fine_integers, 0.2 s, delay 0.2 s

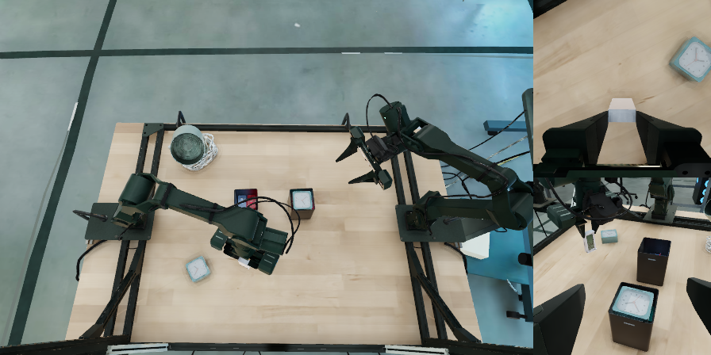R 84 -188 249, -37 86 -34, 92 40 0, 69. L -141 96 113, -20 6 -98, 43 90 -3, 33. Camera -302 38 1056, 41 -1 -91, 0 -100 1
8369,-18768,24915,-10964,-16723,-7736,6865,-14066,9635,11292,-6554,-28548,-205,3326

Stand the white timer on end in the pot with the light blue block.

8395,-18754,24926,-10981,-16728,-7734,6950,698,9071,18838,-487,-29256,1067,0
